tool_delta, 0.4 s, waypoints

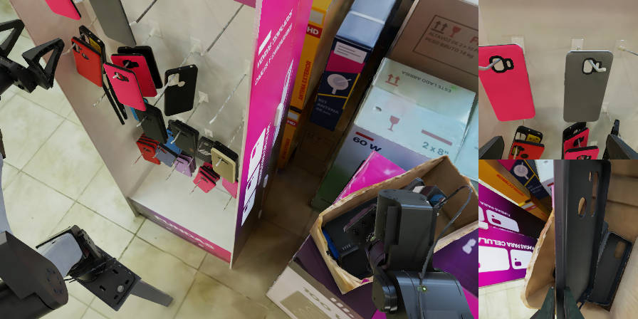R 237 620 178, 19 79 59, 71 31 -64, 9. L -349 462 462, 50 2 87, 87 -1 -50, 91. Camera 809, 0 90 44, 100 0 0

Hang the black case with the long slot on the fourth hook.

R505490466514517486496 L498570486479501501501
